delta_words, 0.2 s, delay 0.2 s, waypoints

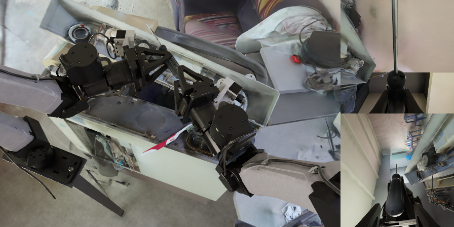R 25 501 341, -45 1 89, -17 98 -9, 50. L -10 498 391, 93 1 38, 1 -100 0, 23. Camera 705, 0 89 45, 100 0 0

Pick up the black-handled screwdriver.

R left 6 up 1 away 14 tipnear 1 ccw 1 tipleft 3 close 7 L right 0 tipleft 1 close 23
